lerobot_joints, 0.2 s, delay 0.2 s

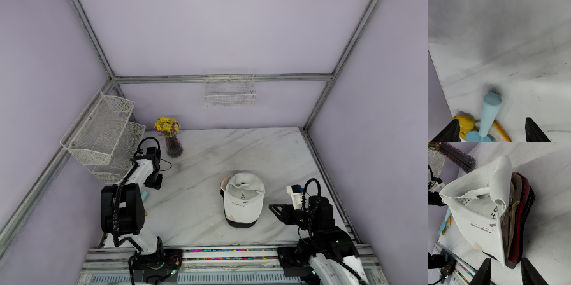R joints 8 17 23 -44 -33 28, 161 -186 145, 57 63 -53, 20 -73 -66, 31. L joints 5 97 66 -55 -23 8, 305 394 72, 3 39 -92, -4 -92 -39, 66. Camera -92 58 883, 64 0 -77, -1 -100 -1
{"right_j1.pos": 8.1, "right_j2.pos": 17.1, "right_j3.pos": 23.1, "right_j4.pos": -44.1, "right_j5.pos": -33.0, "right_j6.pos": 27.7, "right_grip.pos": 34, "left_j1.pos": 5.5, "left_j2.pos": 97.4, "left_j3.pos": 66.4, "left_j4.pos": -54.5, "left_j5.pos": -23.0, "left_j6.pos": 7.9, "left_grip.pos": 72}

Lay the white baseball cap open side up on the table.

{"right_j1.pos": 10.3, "right_j2.pos": 17.9, "right_j3.pos": 21.7, "right_j4.pos": -37.8, "right_j5.pos": -29.7, "right_j6.pos": 31.3, "right_grip.pos": 34, "left_j1.pos": 6.1, "left_j2.pos": 102.1, "left_j3.pos": 71.9, "left_j4.pos": -64.0, "left_j5.pos": -25.9, "left_j6.pos": 8.3, "left_grip.pos": 65}
